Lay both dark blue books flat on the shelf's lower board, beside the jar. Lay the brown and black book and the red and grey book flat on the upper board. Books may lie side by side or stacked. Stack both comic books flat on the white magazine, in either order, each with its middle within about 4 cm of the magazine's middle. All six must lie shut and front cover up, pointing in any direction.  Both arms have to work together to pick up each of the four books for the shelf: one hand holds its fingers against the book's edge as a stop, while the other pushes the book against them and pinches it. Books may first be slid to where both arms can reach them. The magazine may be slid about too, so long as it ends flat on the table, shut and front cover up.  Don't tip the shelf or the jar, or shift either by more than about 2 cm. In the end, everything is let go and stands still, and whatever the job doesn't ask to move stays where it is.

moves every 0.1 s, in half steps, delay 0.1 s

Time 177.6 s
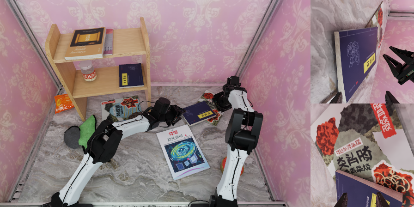C551 R584706413488589545544545422033 L536704396579544542538410523053

R486436505529446493506
R484442501529446493505
R484442501530446492507
R484440501532446493505
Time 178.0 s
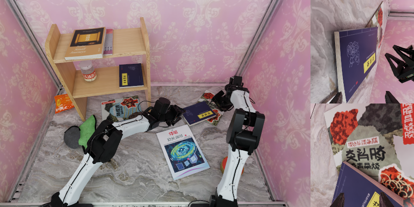C551 R582704414481586548563548439040 L536704396579544542538410523053

R485440498533446492506
R485438498533446492500
R483438496536448492507
R483438496536448492505
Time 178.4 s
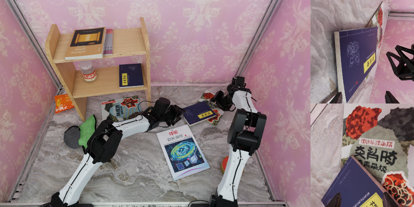C551 R581702414473582550578549462048 L536704396579544542538410523053

R483436496536448492507
R485436495537448491500
R483438493539448492506
R482438492539448492500
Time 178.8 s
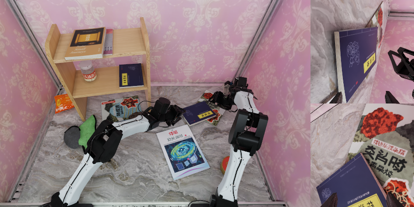C551 R580700414465578552587547487057 L536704396579544542538410523053

R481442488540448494507
R480444483540448494505
R479466473531454499507
R479478471525460501500
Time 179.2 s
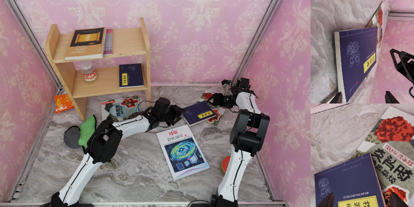C551 R579699413457573553590542514065 L536704396579544542538410523053

R479482471518468505500
R481484476512480508500
R485486481505490512500
R485492481501496513500
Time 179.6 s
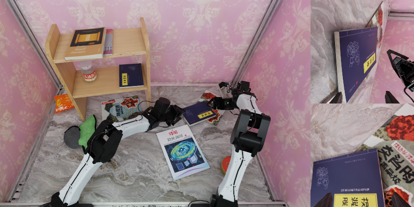C551 R577702410452572551588539528068 L536704396579544542538410523053

R488490484498498513500
R488494484496498514500
R489496485496500514500
R488502484495500515500
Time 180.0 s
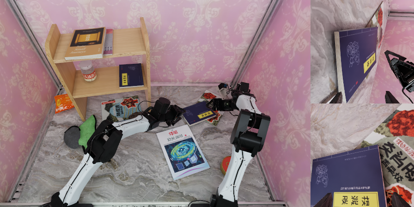C551 R577703410452572550588540528068 L536704396579544542538410523053

R488504484492500515500
R488504484492500515500
R489502485494500514500
R489500485495500515500
R489498488496500514500
R492498488496500514500
